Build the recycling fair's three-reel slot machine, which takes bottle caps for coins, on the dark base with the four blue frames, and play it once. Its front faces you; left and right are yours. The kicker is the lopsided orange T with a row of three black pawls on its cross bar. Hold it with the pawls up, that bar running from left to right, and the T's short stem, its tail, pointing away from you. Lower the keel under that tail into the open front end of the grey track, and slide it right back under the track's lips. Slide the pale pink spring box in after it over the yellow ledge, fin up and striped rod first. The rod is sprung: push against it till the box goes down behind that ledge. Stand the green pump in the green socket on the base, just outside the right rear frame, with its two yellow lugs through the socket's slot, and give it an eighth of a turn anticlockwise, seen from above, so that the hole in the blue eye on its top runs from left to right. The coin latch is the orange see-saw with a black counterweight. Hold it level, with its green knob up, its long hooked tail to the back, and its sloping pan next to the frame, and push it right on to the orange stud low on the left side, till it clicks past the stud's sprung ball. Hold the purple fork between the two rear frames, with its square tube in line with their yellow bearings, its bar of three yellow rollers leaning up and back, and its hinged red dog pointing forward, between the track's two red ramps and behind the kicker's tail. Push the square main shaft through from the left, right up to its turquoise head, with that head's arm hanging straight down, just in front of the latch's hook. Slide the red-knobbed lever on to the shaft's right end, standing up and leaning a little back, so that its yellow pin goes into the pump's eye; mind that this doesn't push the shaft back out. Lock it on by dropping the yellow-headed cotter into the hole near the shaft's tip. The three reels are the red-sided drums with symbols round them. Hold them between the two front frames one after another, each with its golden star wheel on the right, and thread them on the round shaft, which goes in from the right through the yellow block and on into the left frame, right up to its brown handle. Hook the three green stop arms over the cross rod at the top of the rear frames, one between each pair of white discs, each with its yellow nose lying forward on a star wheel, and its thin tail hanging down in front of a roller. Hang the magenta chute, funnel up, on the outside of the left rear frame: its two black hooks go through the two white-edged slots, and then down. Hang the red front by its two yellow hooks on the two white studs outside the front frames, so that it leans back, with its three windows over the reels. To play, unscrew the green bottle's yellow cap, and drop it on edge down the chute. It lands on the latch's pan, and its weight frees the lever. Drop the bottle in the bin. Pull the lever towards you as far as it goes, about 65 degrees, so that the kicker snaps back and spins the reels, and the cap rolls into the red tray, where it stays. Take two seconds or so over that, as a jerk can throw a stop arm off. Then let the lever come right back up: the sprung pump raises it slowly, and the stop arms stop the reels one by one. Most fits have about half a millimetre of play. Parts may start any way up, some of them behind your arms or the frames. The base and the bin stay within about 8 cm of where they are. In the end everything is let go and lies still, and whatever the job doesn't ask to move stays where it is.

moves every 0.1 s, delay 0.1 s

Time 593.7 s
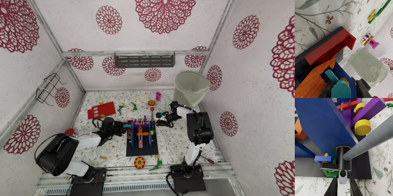C549 R520702355422562493490499599020 L465702354563553557493430571034

L497505498
L498504498
L498504498
L498503498
L499502499
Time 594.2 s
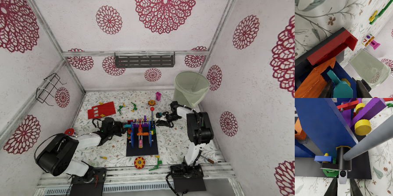C549 R520702355422562493490499599020 L464703354562554557494431572034

hold
hold
hold
R505496501 L497499498
R510492501 L495496496
R515481500 L490491491
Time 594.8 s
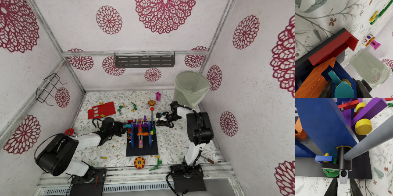C549 R521703355422562492490500600020 L464702354562554557495431572034

R519469500500501500500 L486487486
R511457496 L483487482
R502449491502501500500 L481486482499501501500
R495443487 L482489480498502502500
R492442486502502501500 L483499481496506507500
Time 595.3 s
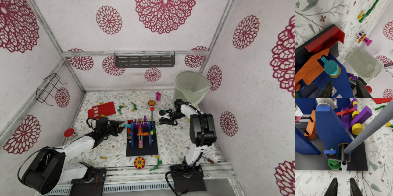C549 R525693355422562494492500600020 L458692351561551560493427568034

R489445485 L483505483495509512500
R487448482499503501500 L483506488496512515500
R483450481498504501507 L485498491498513515500
R480450479499505502507 L486494491500515515500
R478452479499506502505 L486495490500515515500
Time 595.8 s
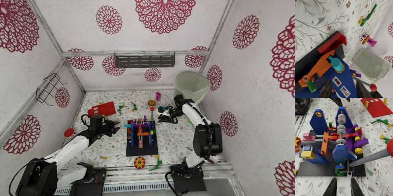C549 R521676349421562496494498600024 L451690348558560555508429569034

R474458478499507502505 L485497489499515516500
R471465478500508501505 L485497489499515516500
R469471479500508501500 L485497489499515516500
R468481480500509501500 L485498489498515516500
R466488484501510501500 L484500489497514516500
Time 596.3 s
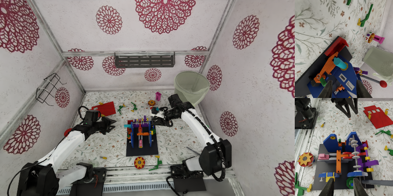C549 R509664337421561498497500600030 L444685348554569549532430564034

R465491486502510502500 L484501489497514516500
R464491489503511503500 L482500489498513516500
R463490491505512504500 L481500490498513517500
R463491492505512504500 L480499491498513517500
R462492494506512505500 L480499492498513518500
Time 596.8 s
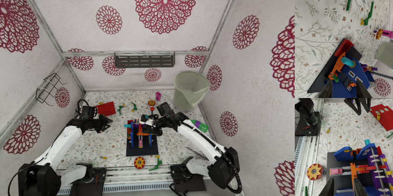C549 R496666325422563499502504600030 L438681346548577542553437556034

R461492496507512506500 L479500492498512518500
R461493497507512507500 L479500491498512518500
R461494497507512507500 L478500492497512518500
R460496499507512508500 L478499492497512518500
R460499500507512508500 L478498493498512518500
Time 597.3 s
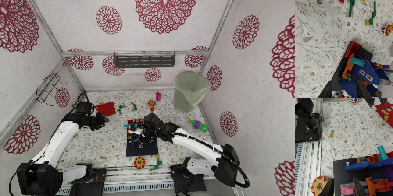C549 R482672315424565503507504600030 L432677345538584537572447546034

R460502501506511509500 L478498492498512518500
R460502501506511510500 L477498492498511518500
R459500501506510511500 L477498493497511518500
R459501500506510511500 L477498493497511518500
R458501500507509512500 L477498493497511518500
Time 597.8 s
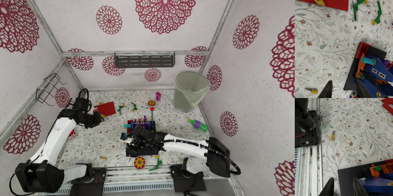C549 R471684308426567508513503599030 L425672344527590535586461533034

R458502500506509512500 L477497493498511518500
R459503500506508513500 L476497493498511518500
R458502500505508513500 L476496494498512518500
R459502500505508513500 L476496494497511518500
R458502499505507513500 L476495495497511518500
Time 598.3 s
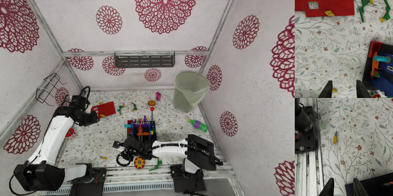C549 R460697302427568512517501599030 L417669343514593534596478520034

R457501499505507514500 L476495495498511518500
R457497500505507515500 L477496495498511517500
R461485503505506516500 L482498495497508514500
R462478505505506517500 L488500496497505510500
R462474505504505517500 L492502496497502506500
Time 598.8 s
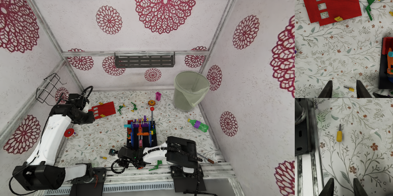C549 R453711297429569515520499598030 L411665343503594534600494507034

R463477504504505516500 L495503497497501504500
R467480503504504514500 L496503497497500503500
R471479503503504513500 L496503497497499503500
R472476504503504513500 L497503498497499502500
R472475505503504514500 L498502499
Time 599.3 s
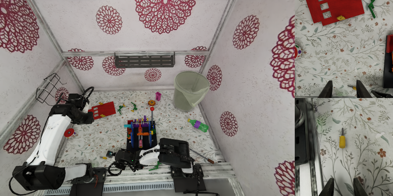C549 R448715296428567517522499598030 L410666342500595532600498505034

R472476504503503513500
R473477504503503513500
R474477504503503513500
R476474504503503513500
R477473505503503512500
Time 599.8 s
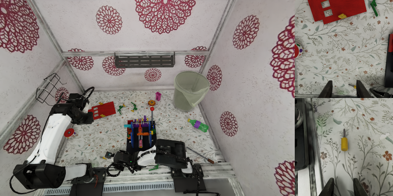C549 R446717295427566517523499597030 L409666342499595531600499505034

R478471505503503512500
R478471506504503512500
R480472505503503512500
R480473505503503512500
R482475505503502511500
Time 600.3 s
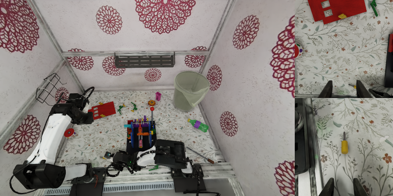C549 R444716295426564519524499597030 L409666342499595531600499505034

R487481504502502508500
R493489502501501505500
R498495501
hold
hold
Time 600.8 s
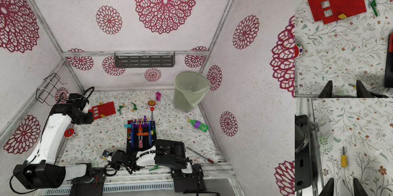C549 R439710296421557521526499597030 L409666342499595531600499505034

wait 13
R497504502
R493508504500499498500
R487513506500498498500
R483517507500497497500
R483519508500497497500
R488514507500497497500
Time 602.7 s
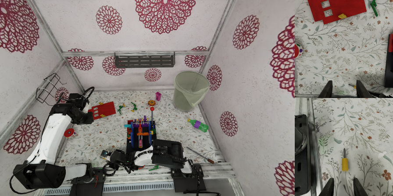C549 R437713297421558520524500597030 L409666342499595531600499505034

R489512505
R489511504
R489512504
R490513504
R490513505
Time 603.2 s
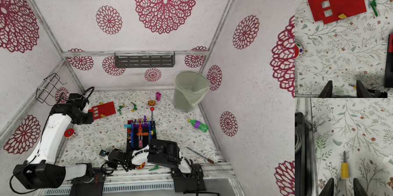C549 R434716298421559518523501597030 L409666342499595531600499506034

R489512506
R490511506
R492508505
R494506504
R495504504
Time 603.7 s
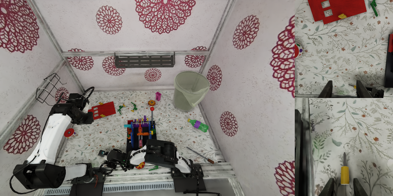C549 R432718298422560518523500597031 L409666342499595531600499506034

R495505504
R495505504
R496504503
R498503502
hold
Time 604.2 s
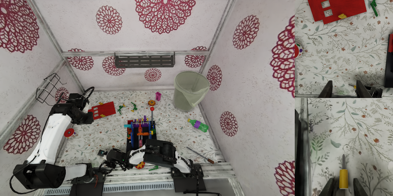C549 R431719299422560518522500597031 L409666342499595531600499506034

hold
hold
R501501500500501500470
R501501500500501500470
R501501500500501500488
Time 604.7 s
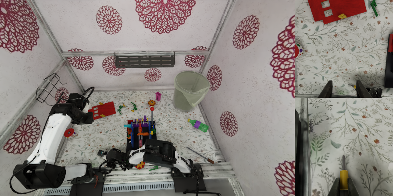C549 R430719299422560518522499598012 L409666342499595531600499506034

R501501500500500500489
R501501499500500500489
R501501499500500500489
R501499500
R501498500
R501489499
R501480499
R501468499
R501457499
R499458500
R497465500500500503490
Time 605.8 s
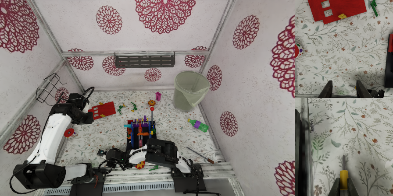C549 R431715299423562518522499598012 L409666342499595531600499506034

R499478500
R501486500
R500485500
R499483500
R498483501500500503490
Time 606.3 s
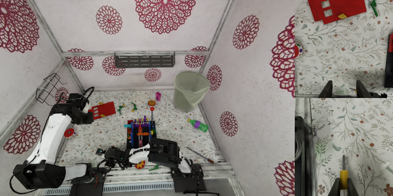C549 R431712299424562518522499598012 L409666342499595531600499506034

R497484501500500503490
R498491501
R499497500
hold
hold
